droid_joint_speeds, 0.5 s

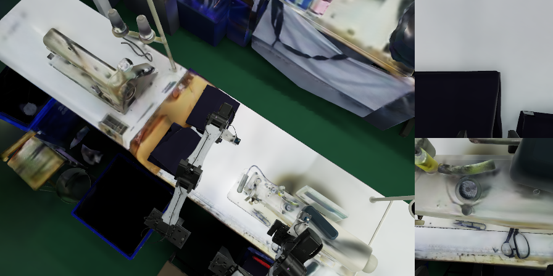R joints -12 77 97 -84 -7 -12, 276 -215 301, 44 3 -90, 4 -100 -2, 94. L joints 5 143 136 -80 0 90, 489 225 62, 3 1 -100, -99 -10 -3, 33. Camera 172 77 1389, 21 13 -97, 55 -84 0

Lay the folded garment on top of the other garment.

[0.00, 0.00, 0.00, 0.00, 0.00, 0.00, 0.00, -0.02, -0.07, -0.19, 0.12, 0.02, -0.03, 0.64]
